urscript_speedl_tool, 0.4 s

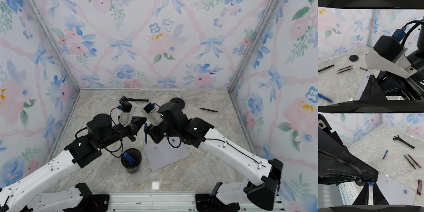R -43 599 354, -70 63 34, 57 22 79, 9. L -54 546 371, 77 19 61, 64 -21 -74, 0. Camera 888, 1 78 63, 100 -1 0

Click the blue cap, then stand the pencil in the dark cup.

speedl(in_tool([0.000, 0.000, 0.000, 0.00, 0.00, 0.00]), a=5) # right
rq_move(255) # right
speedl(in_tool([-0.025, -0.002, 0.010, 0.00, 0.00, 0.00]), a=5) # left
rq_move(255) # left
